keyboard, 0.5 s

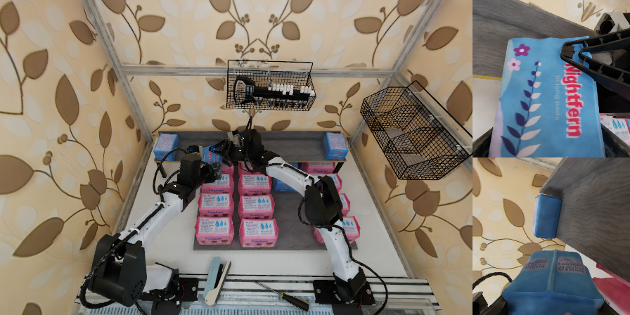R -91 668 584, -93 26 27, 30 94 13, 59. L -109 683 517, 26 53 81, 93 -37 -6, 92. Camera 882, 0 77 64, 100 0 0

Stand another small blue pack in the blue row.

R> d4 f10 w5 i5 q4 l4 x41 L> a7 r12 s19
